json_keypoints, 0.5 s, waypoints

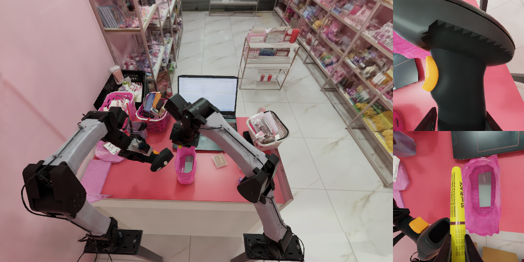R 307 51 240, 22 31 -93, -10 -94 -33, 15. L 289 208 176, 0 -53 -85, -91 35 -21, 51. Camera -96 -34 804, 64 3 -77, 3 -100 -2
{"right": {"points": [280.9, 14.7, 351.1, 309.2, 68.0, 245.8, 305.7, 34.8, 234.0]}, "left": {"points": [289.3, 271.6, 277.7, 256.7, 220.8, 168.0, 321.5, 196.2, 183.1]}}

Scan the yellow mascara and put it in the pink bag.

{"right": {"points": [274.5, 12.5, 350.3, 298.6, 59.0, 241.3, 294.5, 29.9, 232.3]}, "left": {"points": [287.3, 268.1, 276.7, 254.2, 216.0, 168.6, 314.4, 192.2, 181.9]}}
